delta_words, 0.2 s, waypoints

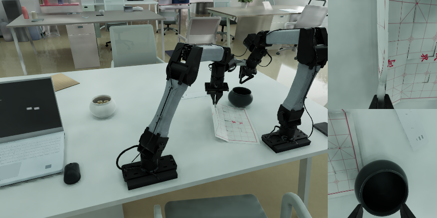R 416 467 1059, -25 94 22, 20 -17 96, 47. L 247 512 890, 6 100 6, 99 -5 -10, 8. Camera 631, 0 53 85, 100 -1 0

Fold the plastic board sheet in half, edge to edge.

R left 9 down 5 near 6 tipnear 2 cw 3 tipleft 2 open 1 L left 11 up 4 away 1 tipnear 2 tipright 1 close 8
